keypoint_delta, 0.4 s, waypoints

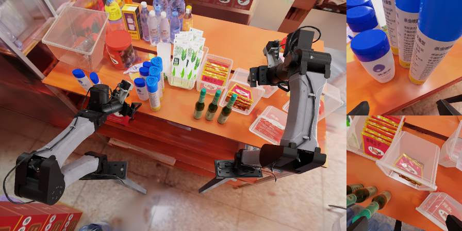R 336 553 436, -2 87 49, 100 0 4, 92. L -187 716 448, 55 55 63, 76 -2 -65, 81. Camera 859, 0 89 45, 100 0 0

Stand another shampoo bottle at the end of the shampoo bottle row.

R500500500 L461514548511492489512492504
